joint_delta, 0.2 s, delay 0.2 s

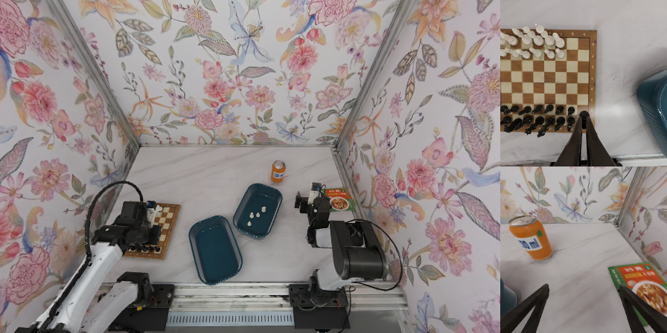R joints -2 89 16 53 4 -1, 369 -328 89, 94 -10 -34, -9 -99 4, 95. L joints -3 48 34 -53 0 0, 192 292 95, 40 -3 -92, -6 -100 0, 7. Camera -120 -60 882, 63 -1 -77, 0 -100 1

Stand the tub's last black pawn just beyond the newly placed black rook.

L504521473539499501496
